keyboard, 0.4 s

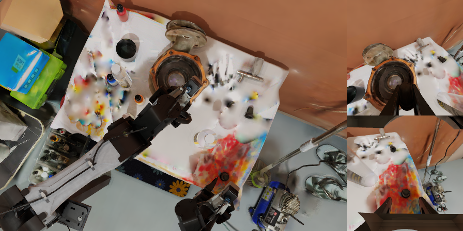R 150 886 -124, 52 59 62, 77 -1 -64, 54. L 37 786 142, 54 61 59, 68 10 -72, 23. Camera 972, 1 100 10, 100 -1 0

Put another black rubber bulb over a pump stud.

L> d9 w41 i8 q3 l7 x3
